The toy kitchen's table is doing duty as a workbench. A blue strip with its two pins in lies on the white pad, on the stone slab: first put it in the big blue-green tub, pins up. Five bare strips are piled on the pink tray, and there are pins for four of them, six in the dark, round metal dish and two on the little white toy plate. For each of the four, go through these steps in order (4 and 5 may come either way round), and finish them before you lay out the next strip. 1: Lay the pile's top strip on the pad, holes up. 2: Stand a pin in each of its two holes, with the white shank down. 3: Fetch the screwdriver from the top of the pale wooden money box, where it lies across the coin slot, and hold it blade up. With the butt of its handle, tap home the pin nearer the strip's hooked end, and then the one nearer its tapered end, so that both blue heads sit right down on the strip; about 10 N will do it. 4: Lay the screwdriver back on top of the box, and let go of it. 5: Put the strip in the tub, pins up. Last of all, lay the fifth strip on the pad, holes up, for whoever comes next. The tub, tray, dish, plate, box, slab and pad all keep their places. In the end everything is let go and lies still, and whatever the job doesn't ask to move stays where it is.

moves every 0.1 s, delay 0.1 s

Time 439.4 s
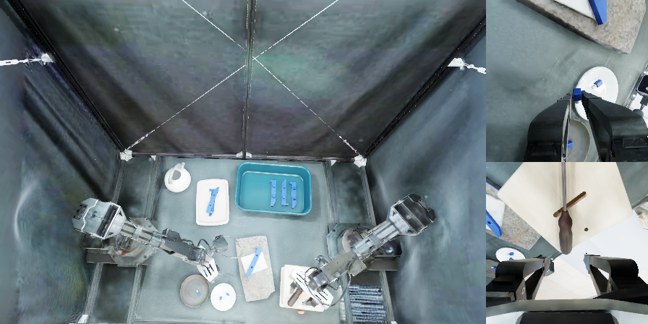C564 R556775251477594474425500566046 L487798275552583480544453423008

L526499516511509482500
L526503517513508483500
L526504517513507484500
L526505516513507484500
L527505516514508484500
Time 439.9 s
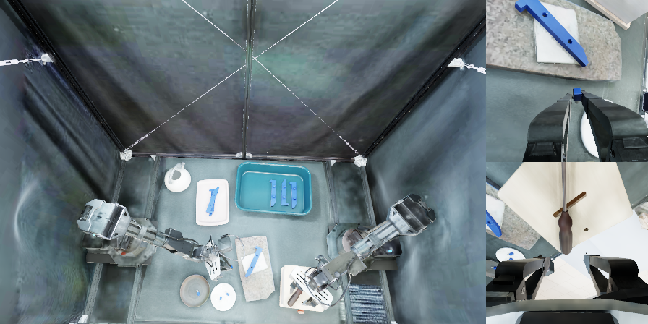C564 R556775251477594474425500566046 L499797281571569485521459411008

L528505517514508484500
L528505517514507484500
L529504516515507484500
L529502515515507483500
L529499514513506484500
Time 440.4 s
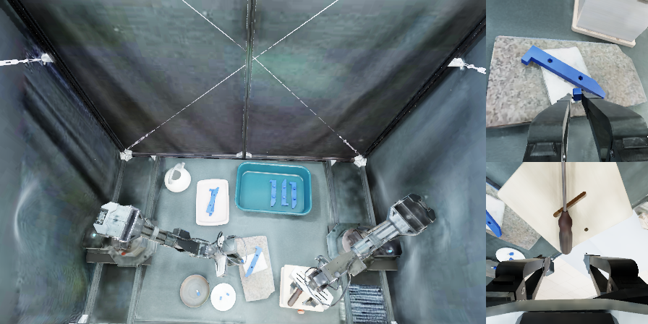C564 R556775251477594474425500566046 L511799287584554489501478402008

L526499513511504486500
L522499511510503488500
L514499507506502492500
L512499506505502494500
L511499507505501494500
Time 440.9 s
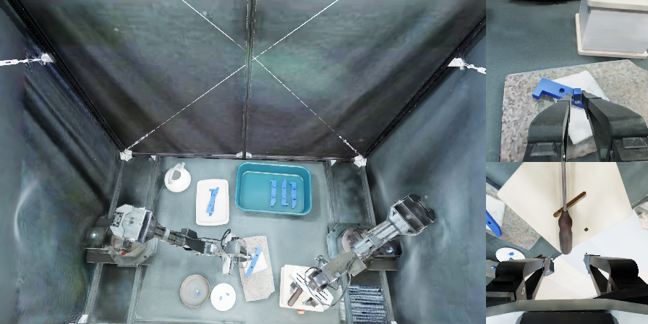C564 R556775251477594474425500566046 L518799290590543490494491401008

L512499508505501493500
L511500508504501494500
L511499508504501494500
L510498507505501494500
L509498506504501495500
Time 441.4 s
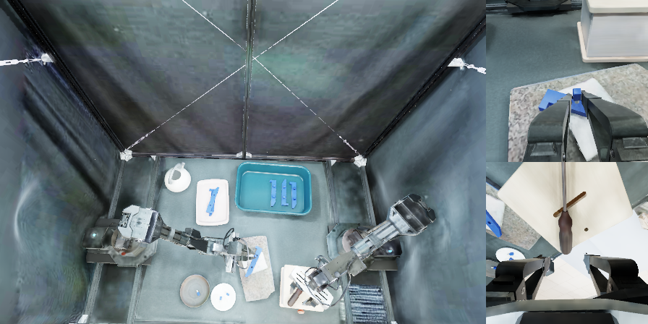C564 R556775251477594474425500566046 L522799292593536491491499400008

L507498505502500496500
L504499505
L503498504
L502499504
L502498504
